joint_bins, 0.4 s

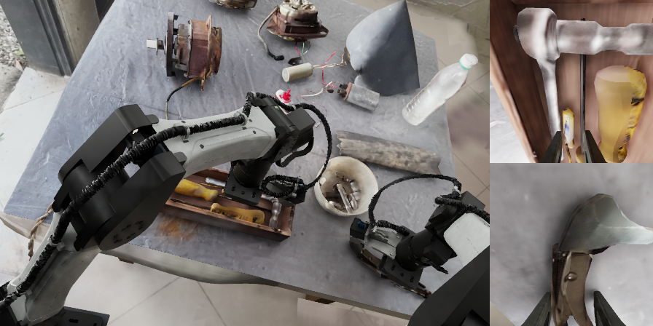R joints -33 97 53 -45 0 -101, 225 -379 15, 0 0 -100, 93 -38 0, 40. L joints -44 127 101 -66 -1 52, 304 -54 39, -2 3 -100, -100 9 2, 22. Camera -3 3 717, 49 -7 -87, 16 -97 17

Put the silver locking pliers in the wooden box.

129 116 142 102 128 129 0 134 112 140 102 131 117 90
